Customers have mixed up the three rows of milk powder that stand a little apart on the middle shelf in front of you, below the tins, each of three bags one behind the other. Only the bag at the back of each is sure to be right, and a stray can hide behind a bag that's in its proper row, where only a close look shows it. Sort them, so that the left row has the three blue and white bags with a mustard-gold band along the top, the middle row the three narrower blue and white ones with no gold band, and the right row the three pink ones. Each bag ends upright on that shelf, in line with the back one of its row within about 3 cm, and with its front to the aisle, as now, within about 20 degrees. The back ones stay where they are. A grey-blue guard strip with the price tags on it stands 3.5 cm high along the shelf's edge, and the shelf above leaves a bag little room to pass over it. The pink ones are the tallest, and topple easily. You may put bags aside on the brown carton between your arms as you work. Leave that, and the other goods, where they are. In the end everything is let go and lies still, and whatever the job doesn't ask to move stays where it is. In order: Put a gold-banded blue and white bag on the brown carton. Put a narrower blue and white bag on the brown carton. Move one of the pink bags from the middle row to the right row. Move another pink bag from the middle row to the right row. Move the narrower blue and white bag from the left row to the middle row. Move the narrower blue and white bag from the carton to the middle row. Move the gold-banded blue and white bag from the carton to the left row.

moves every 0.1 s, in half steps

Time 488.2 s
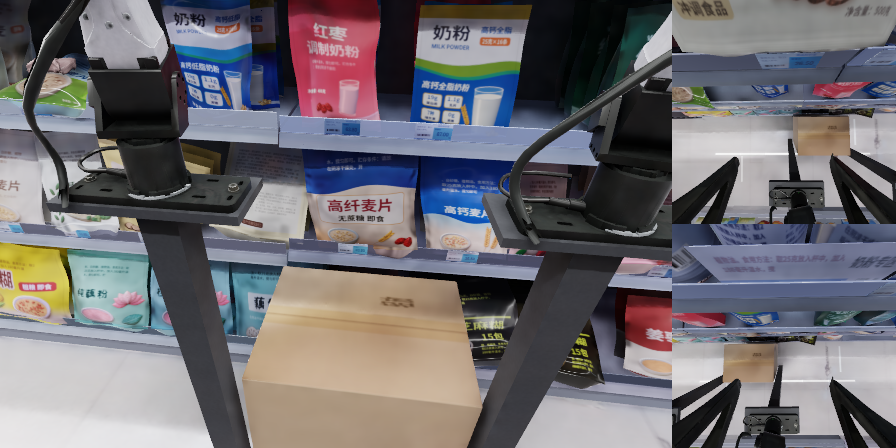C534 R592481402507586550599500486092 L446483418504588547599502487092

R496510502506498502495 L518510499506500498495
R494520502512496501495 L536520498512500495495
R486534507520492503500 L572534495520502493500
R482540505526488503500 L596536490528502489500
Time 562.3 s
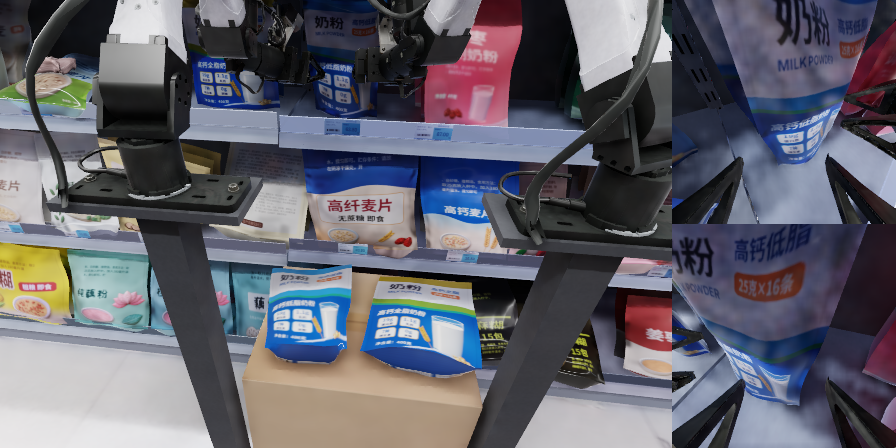C534 R519548470472536589596508528083 L486548470567534566573487432083

R500446372510518506500 L476458365512498499500
R492444352514514505500 L476454353514492499500
R489450340514512505500 L475464341512492499500
R493456338512512505500 L475468337510490500500
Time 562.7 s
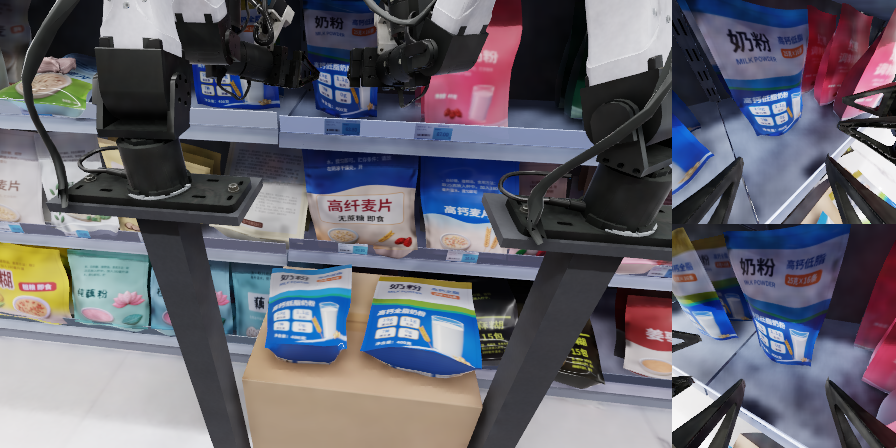C534 R515543445473531591596507526083 L484543445567529569573492432083

R495472342504506506500 L471488341500492500500
R495484348496502508500 L467504345490494498500
R493516388477488513500 L462524400476500501500
R491542426457476518500 L462538446464506504500
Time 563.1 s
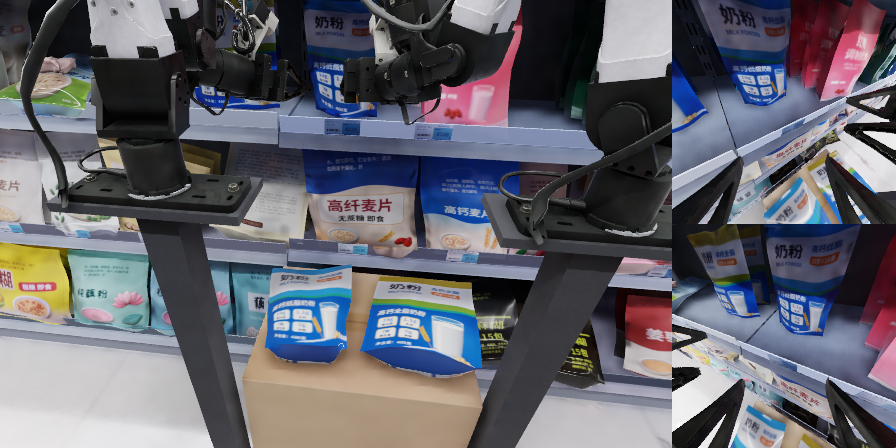C534 R512546423468538587595508531083 L479547423565539566575482437083

R480570451443468525500 L466558463456512504500
R462578454439464533500 L471564471456516502500
R450598444433470535500 L470588465456514504500
R447624432427476533500 L470616455450512506500
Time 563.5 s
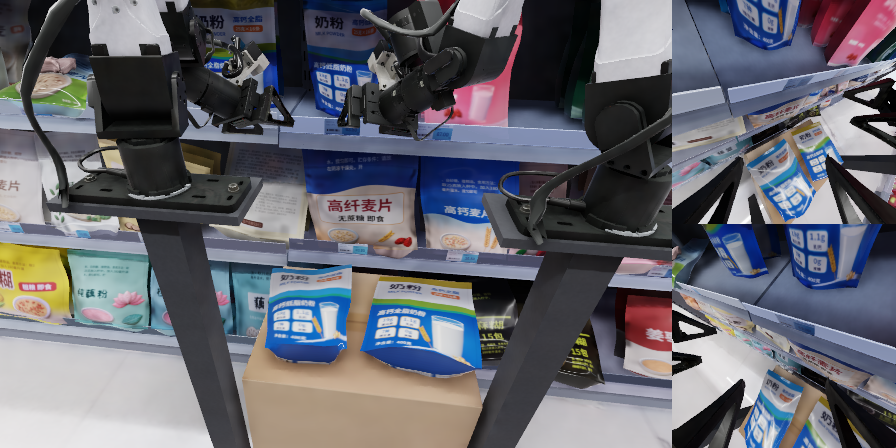C534 R509563416453560565588529538083 L473563416566560544573459446083

R451634424427486529500 L474630445448510508500
R455636422427494525500 L476634445450510508500
R456624420429500519500 L475634437450508506500
R460616416429502513500 L475634427448506502500
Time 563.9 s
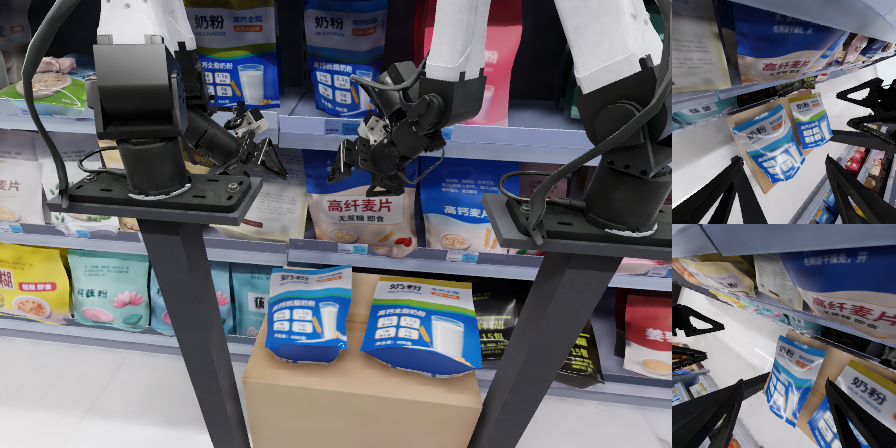C534 R505588405447576537585547525083 L470587406567572518572443460083

R460600406430502505500 L476626413448504494500
R464590400434502497500 L480622405449504488500
R464574403440502493500 L482610403455502484500
R466568411446500490500 L486600405459502482500
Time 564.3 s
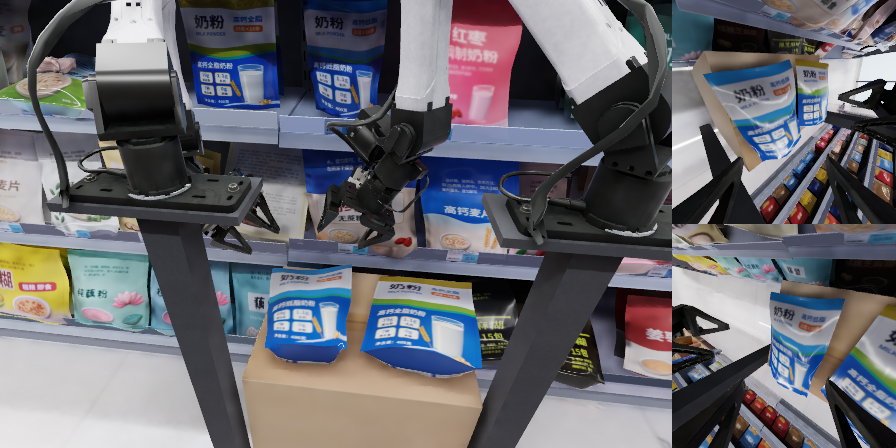C534 R500605389452587507587548508083 L467609390572569493568428484083

R473550431458500492500 L491572424471502485500
R478534447468500493500 L493552442481504489500
R485514467482502499500 L497522468494504492500
R489502480490502500500 L497506482
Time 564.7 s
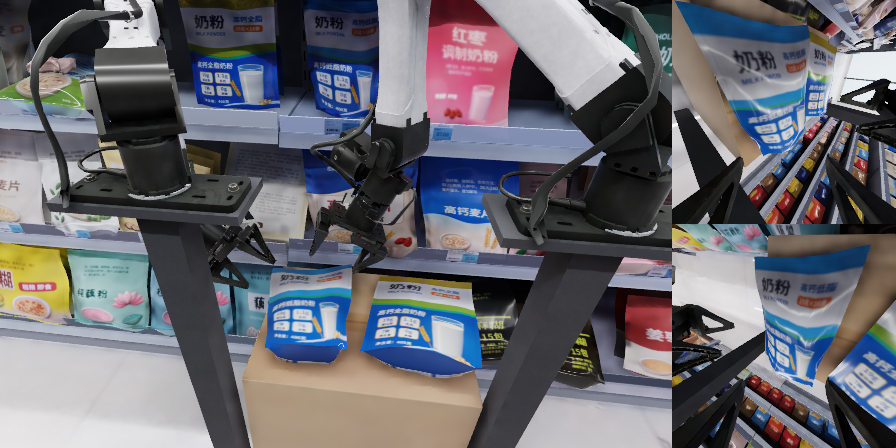C534 R498612382455589494589545501083 L466618383575564485564423492083

R495498486494502500500 L500494490
R496496490 L503490486
R496496490 L503490486
R495496488 L503490486
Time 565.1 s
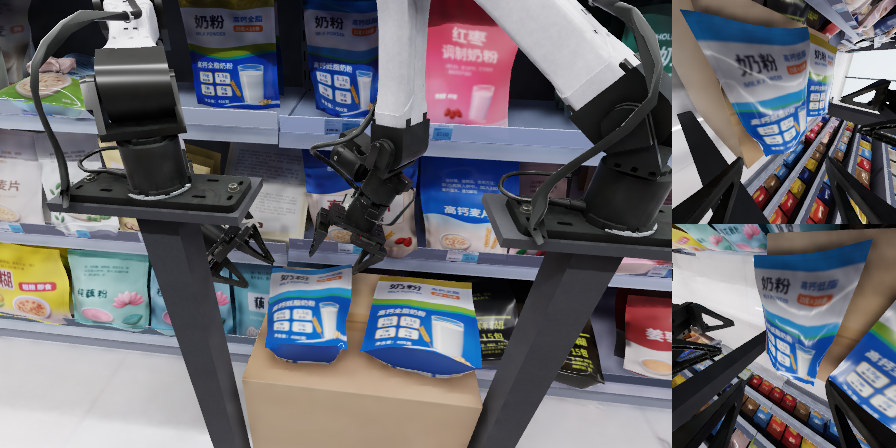C534 R498612382455589493589545500083 L465619383575564485563423491083

R496496490 L503490486
R498496494 L503492488
R500496496 L505492488
R502496500 L504494492
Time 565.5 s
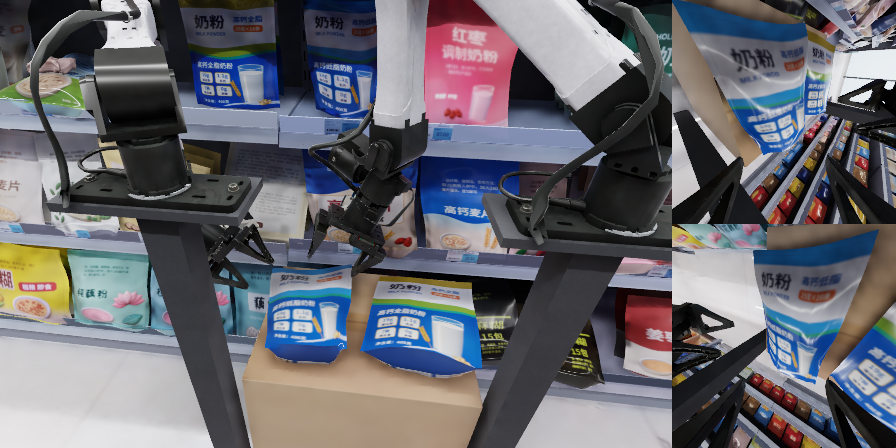C534 R497612381455589492589545499083 L466618382576563485562422491083

R500496500 L502496496
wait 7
L498500504
hold
hold
hold
hold
hold
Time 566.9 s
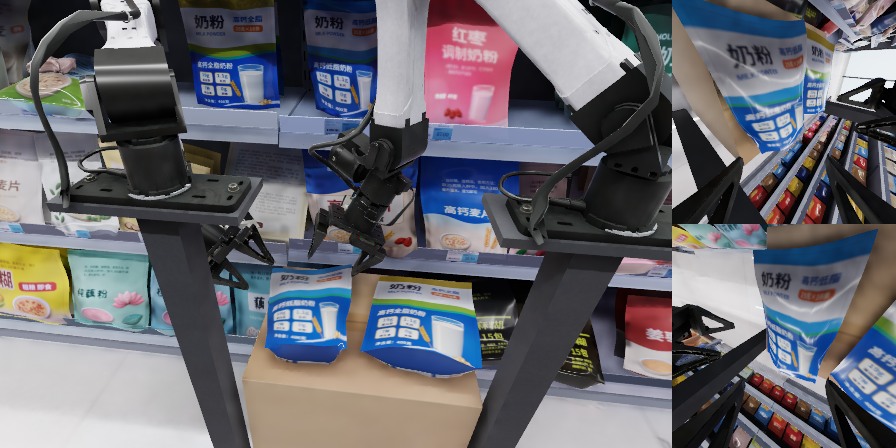C534 R497611381455589492589545499083 L466618381576563485562422492083

hold
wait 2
R504520506502500506500 L502522506504500506500
R509540512507500512500 L506542508507502512500
R522578503505498514500 L516566497505500514500
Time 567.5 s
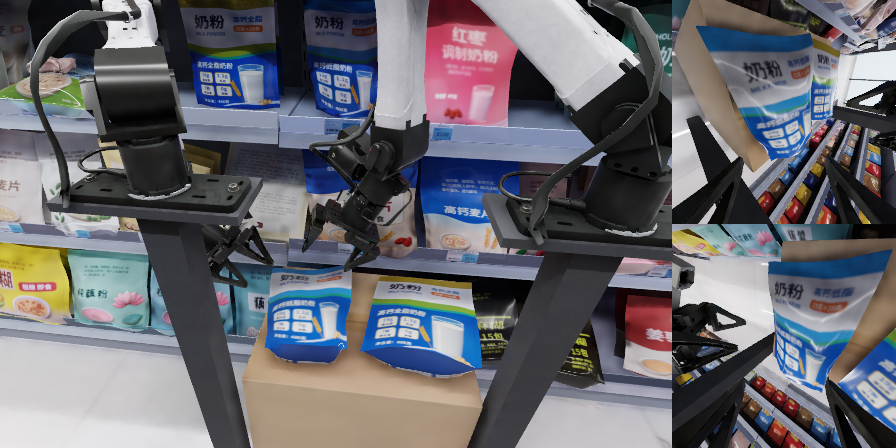C534 R494611384449586497586551502083 L465621385573567490566426486083

R547618480496496508500 L529580475495500514500
R553634468494494508500 L532586465489500513500
R539624474497494512500 L531584469489498513500
R513596483496494508500 L537560478490498502500
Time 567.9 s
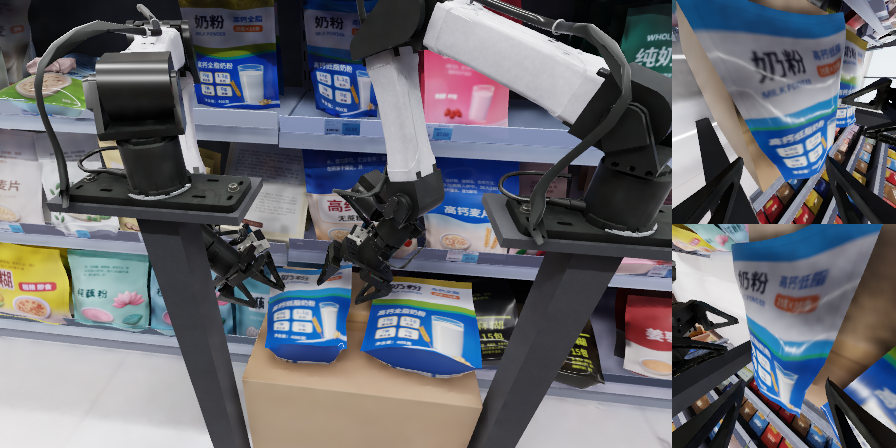C534 R501630380445583495583555502083 L469634382568572490571431484083

R495574486496494502500 L547536480488498493500
R480550497 L547520484487498487500
R478542499 L546514490491498482500
R495536488 L534508493493496486500
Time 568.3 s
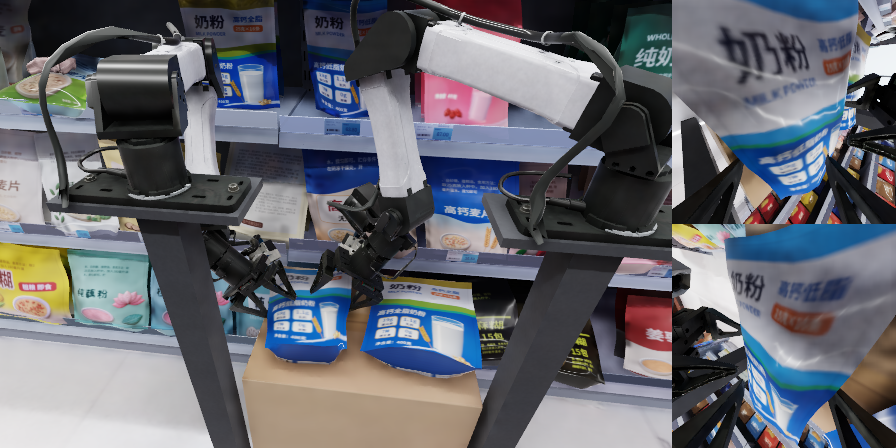C534 R497635382443582495582558504083 L475637381571569486568428487083

R509532486494500496500 L522506493496498490500
R513528485494502496500 L516502493496498492500
R511528487 L516504491498500494500
R511528487 L514504491498500494500
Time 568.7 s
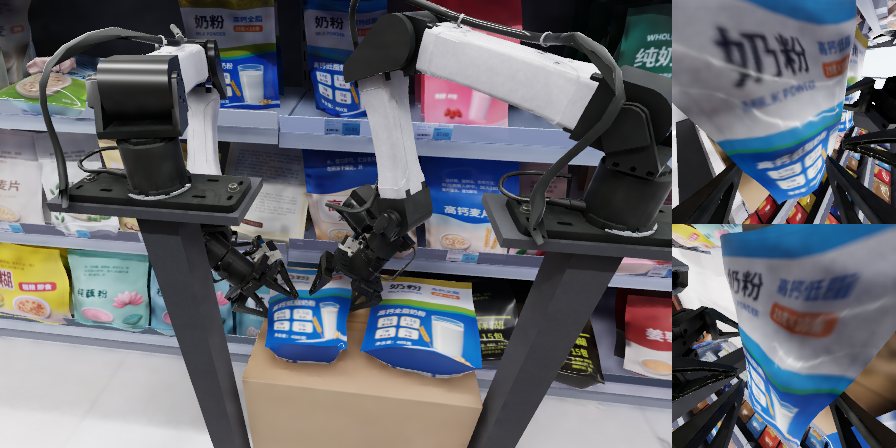C534 R496636381443582494582557504083 L476638381572568486567427488083

R513528487 L514504489498500494500
R513520487 L510502492
R508510492 L506502494
R500504498
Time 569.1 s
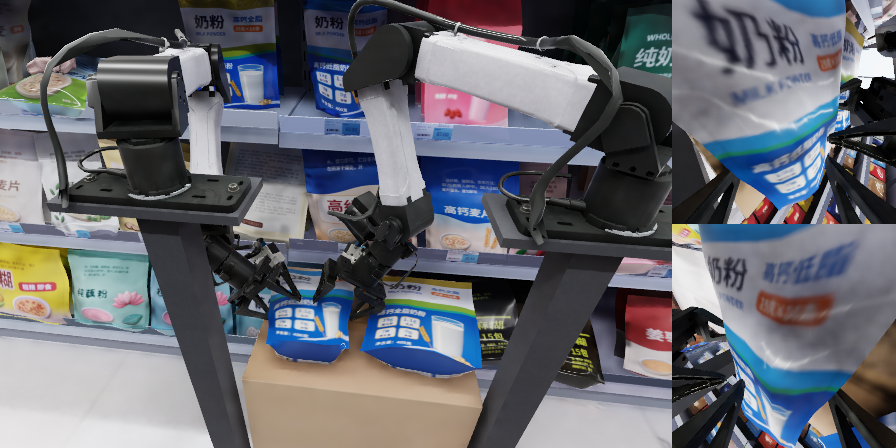C534 R498639380444583493583556502083 L477638380574566486565425489083

hold
hold
hold
hold
R486496507504498504495 L504504500500502500495
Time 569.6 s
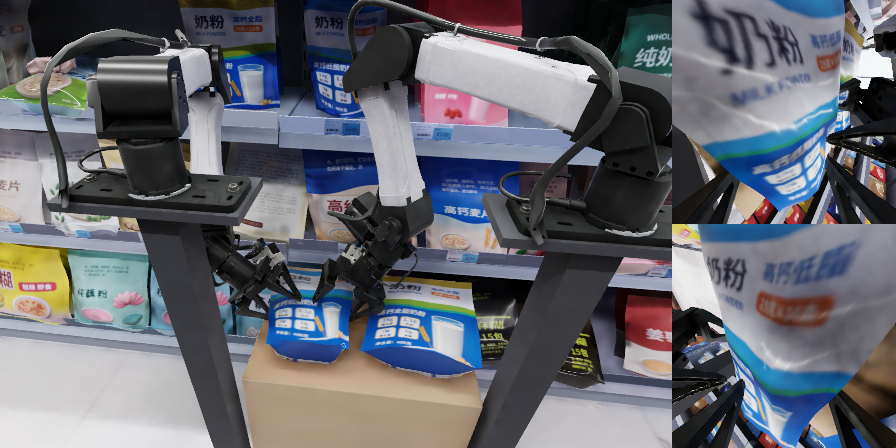C534 R498639380444583493583556502082 L477638380574566486565425489082

R472492511506496508495 L508504498500502498495
R463490514508494510490 L512504495498502498490
R457488514508494510490 L512502495498500496490
R459484516508494510490 L512498495498500496490
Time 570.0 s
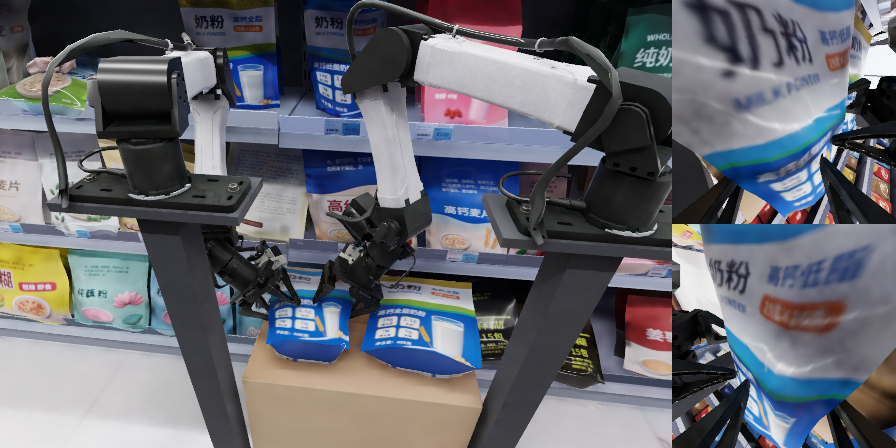C534 R497639380444582493582557502071 L478640380572568485567427488069

R459484516509494512490 L514492497500500492490
R461484516510494510490 L514488497500500490490
R461484516510492510490 L514488497502502490490
R461482516511492512490 L514488497502502490490
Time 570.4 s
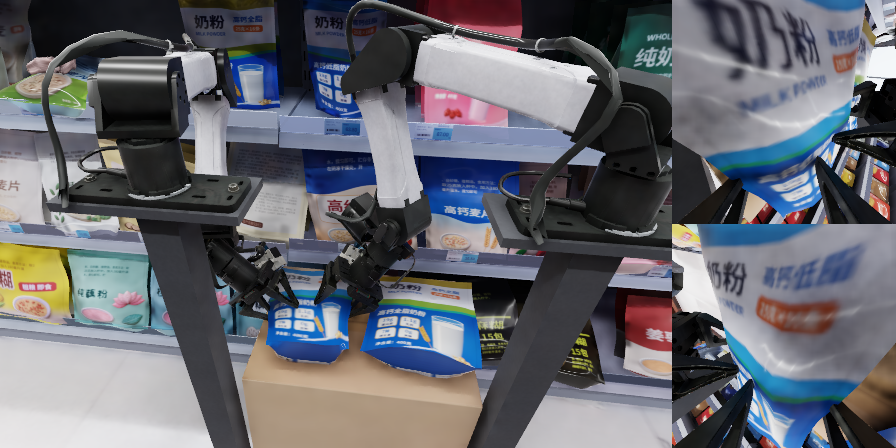C534 R497639380444583494583556501064 L477641380571569485568427490061

R459482516511492512490 L516486497501502488490
R459482516511492512490 L516486497503502488490
R459482516511492512495 L516486497503504488490
R459482516511492512495 L516486497503504488495
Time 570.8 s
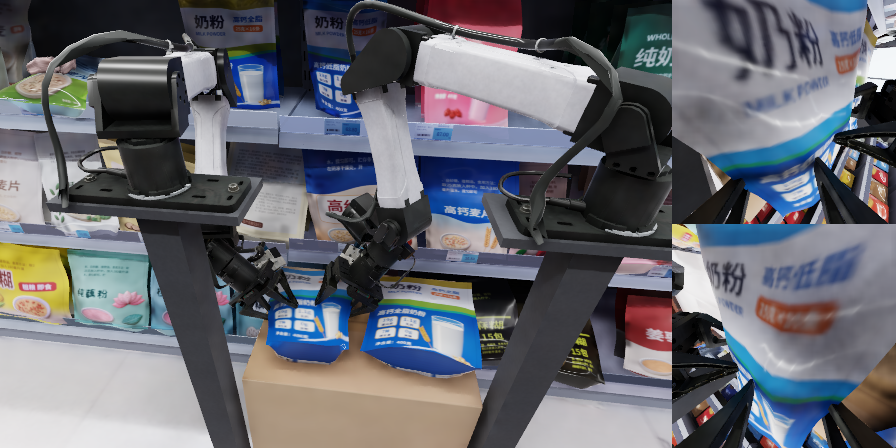C534 R497639380444582494583556501062 L477641380571569485568427491058

R443450523513488517495 L520462499505504484495
R427418529517486523505 L524440501507504482495
R419382536527488527500 L524410505517506479505
R414348546537492530500 L525384513527510479500
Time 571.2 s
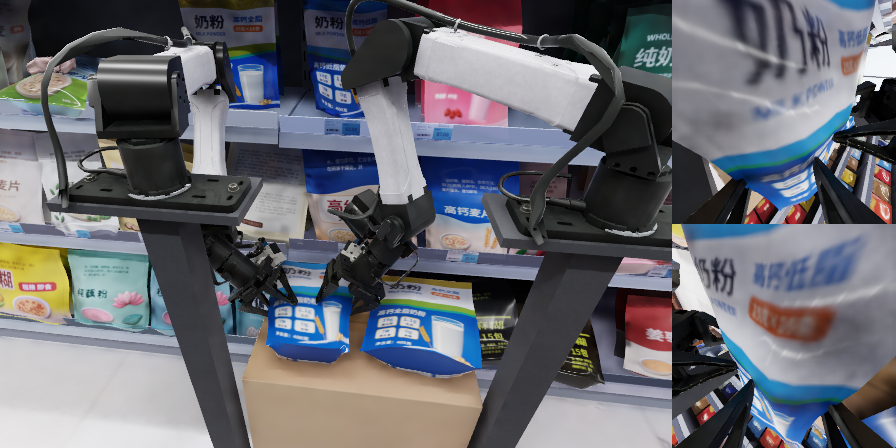C534 R498635379443582495582557503062 L477636379571569486568428486057

R417318564547496530500 L525356533535510478500
R423298577553500530500 L528336547541510478505
R436294595553500528500 L533330563543510482500
R451302604553498526500 L537334572541510484500
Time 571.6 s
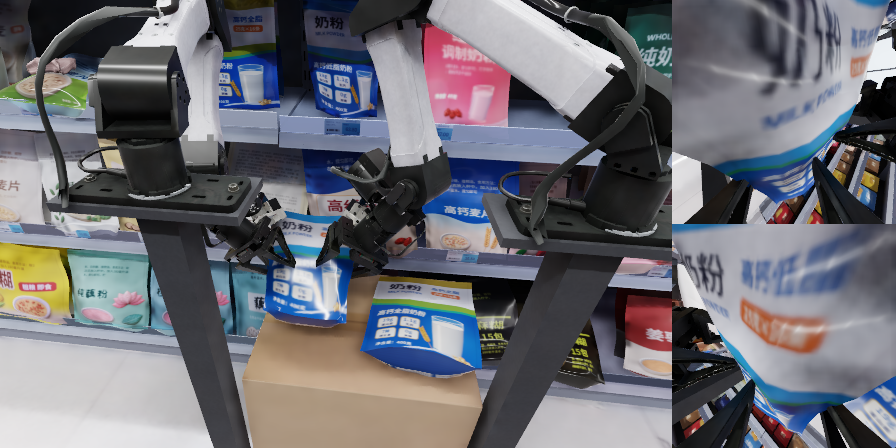C534 R498615386442581513582557510061 L477615388569572497568434467055

R453302608553494526500 L541338568537508486500
R455302608555490526500 L543342564533506487500
R456296598561488523500 L543340556535506482505
R458292592565488519500 L545338556541506480500
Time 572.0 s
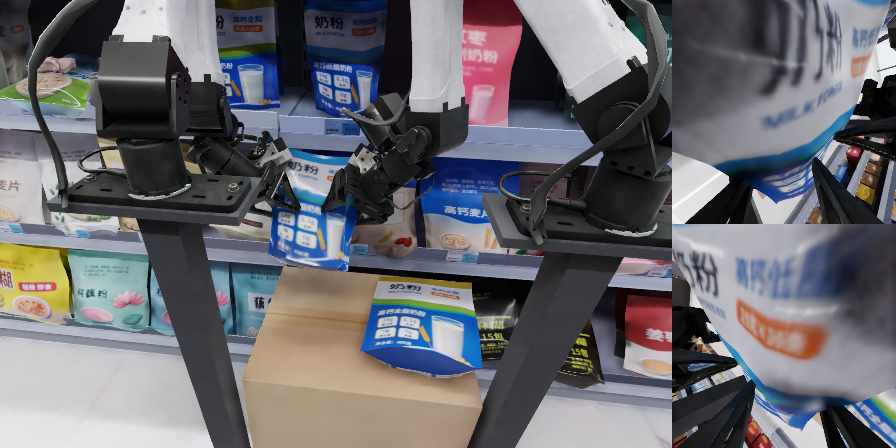C534 R500593400442575531581555521061 L479593402568573514568446451054

R460288582571486515500 L548330552551508476500
R461284576575486515500 L554322552559512471500
R465280572579488513505 L554322542561516471500
R467274566583488512500 L556322538563518471500
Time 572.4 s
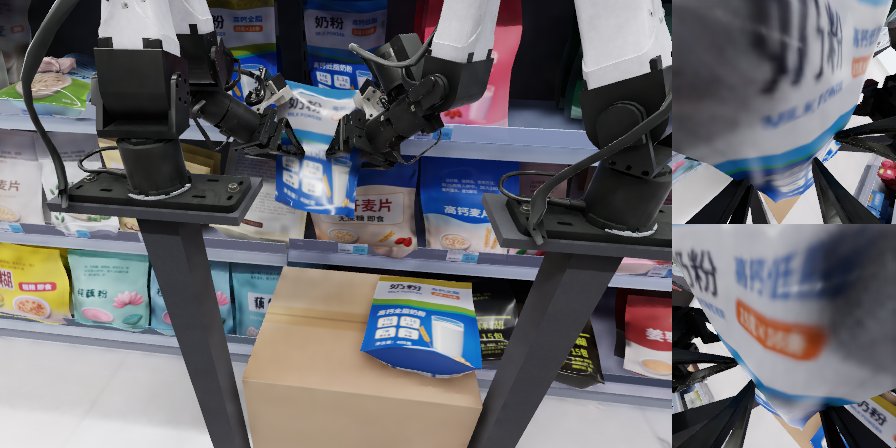C534 R502569411444563553583543537060 L482569413569562536567463436054

R468274549587486510500 L555322526567518473500
R472276537588486508500 L555326516569520475500
R473288519586484508500 L552334506569518477500
R476298507586482506500 L550344498569518479500
